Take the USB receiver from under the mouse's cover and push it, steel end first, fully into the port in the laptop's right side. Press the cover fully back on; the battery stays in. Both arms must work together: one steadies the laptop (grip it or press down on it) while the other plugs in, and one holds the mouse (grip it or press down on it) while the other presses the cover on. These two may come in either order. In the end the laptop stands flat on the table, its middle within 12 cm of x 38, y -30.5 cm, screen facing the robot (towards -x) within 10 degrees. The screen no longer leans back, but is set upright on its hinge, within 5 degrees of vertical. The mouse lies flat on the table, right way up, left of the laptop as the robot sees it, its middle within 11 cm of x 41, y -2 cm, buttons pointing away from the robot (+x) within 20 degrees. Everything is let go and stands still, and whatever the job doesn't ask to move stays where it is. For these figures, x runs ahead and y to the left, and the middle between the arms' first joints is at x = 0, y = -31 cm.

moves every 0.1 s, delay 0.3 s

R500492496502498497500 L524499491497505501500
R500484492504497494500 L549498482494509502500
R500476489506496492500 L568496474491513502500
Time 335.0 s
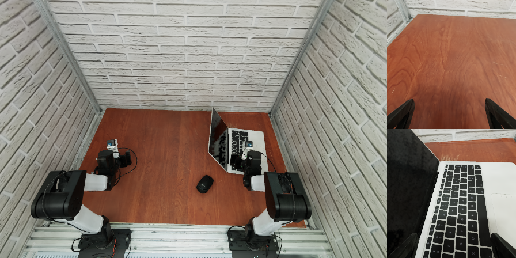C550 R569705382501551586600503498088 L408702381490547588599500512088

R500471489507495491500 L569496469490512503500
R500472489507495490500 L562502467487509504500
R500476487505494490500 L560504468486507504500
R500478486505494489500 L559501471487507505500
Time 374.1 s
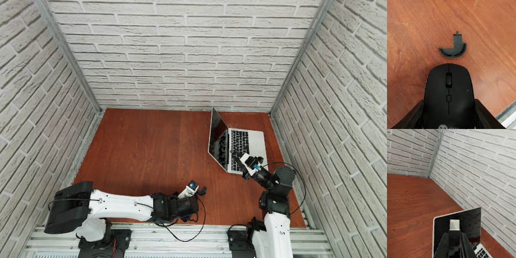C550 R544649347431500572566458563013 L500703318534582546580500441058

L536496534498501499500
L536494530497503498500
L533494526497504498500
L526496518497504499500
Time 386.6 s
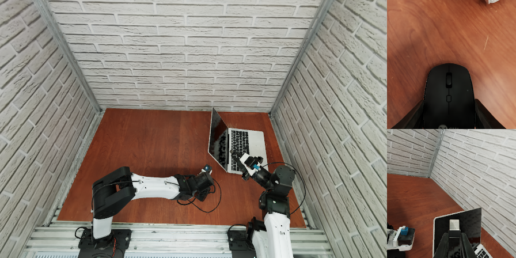C550 R542649347430500571565460564013 L516711339532584543581499441058

R479509500481503512500 L486449498497485468500
R480510501480504513500 L489445499497482460500
R480510501480504513500 L495442501497480455500
R480510502480504513500 L498441501498480452500
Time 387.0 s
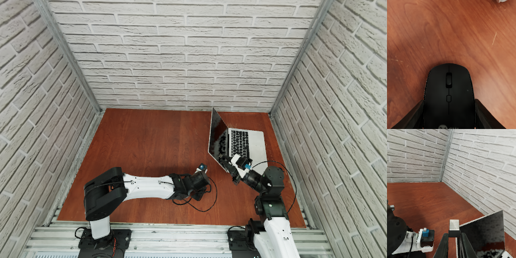C550 R531650343424502565563474573013 L509708338532584543585494447058

R479509502480504512500 L499440501498480451500
R479509503481504512500 L498438502498480450500
R478506502482504513500 L497436503498480449500
R479503502484504514500 L495435503498479449500
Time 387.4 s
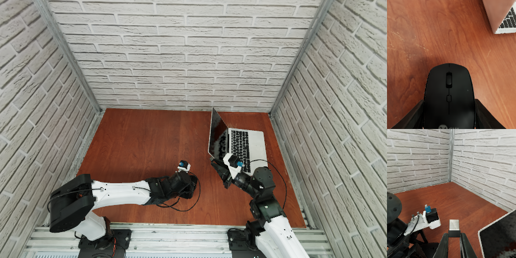C550 R522653340422506562562495578013 L500700337547574548588466466058

R478500502485504514500 L492434504499479449500
R478498502485504515500 L489433504499478450500
R477496501486504515500 L487433503499478450500
R476495501486503516500 L485433503499478450500
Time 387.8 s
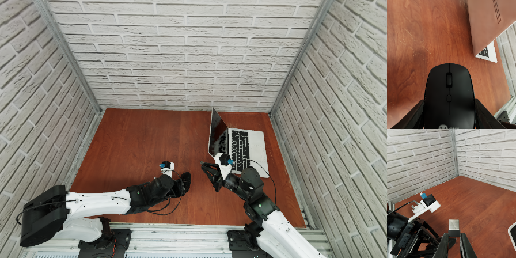C550 R513658338420512559560516578013 L494691336560556557574434487058

R476495501486503516500 L483434501500478450500
R479493501488503516500 L482439501500480453500
R481490501490503515500 L482442501500482456500
R486488502493503513500 L485449502500485463500
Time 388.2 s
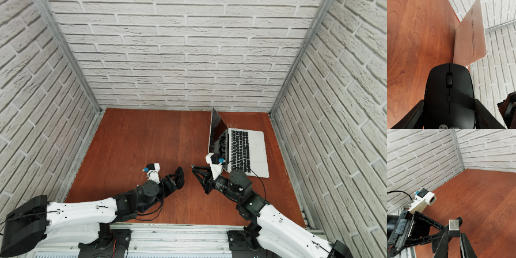C550 R504662337418515555557535574013 L488680336562534570545411503058

R489488503495503512500 L488455501501488469500
R494486504498503509500 L492464500501493477500
R497486503500503508500 L495471499502496483500
R499486503501502506500 L498475499502499486500
